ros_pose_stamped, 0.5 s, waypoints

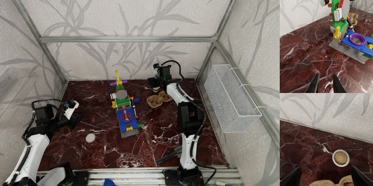R 572 -176 179, 73 29 -62, 33 -94 -5, 87. L 287 251 202, 66 -57 -49, -65 -76 0, 24. Camera -121 -72 892, 63 0 -78, -1 -100 0
right_pose: {position: {x: 0.5724, y: -0.1756, z: 0.1785}, orientation: {x: -0.887, y: -0.142, z: -0.428, w: 0.095}}
right_gripper: {position: 0.0872}
left_pose: {position: {x: 0.2865, y: 0.2510, z: 0.2019}, orientation: {x: 0.810, y: -0.299, z: 0.473, w: 0.175}}
left_gripper: {position: 0.0242}

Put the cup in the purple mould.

right_pose: {position: {x: 0.5763, y: -0.1857, z: 0.1425}, orientation: {x: -0.907, y: -0.109, z: -0.400, w: 0.075}}
right_gripper: {position: 0.0870}
left_pose: {position: {x: 0.2867, y: 0.2509, z: 0.2026}, orientation: {x: 0.809, y: -0.302, z: 0.472, w: 0.176}}
left_gripper: {position: 0.0239}
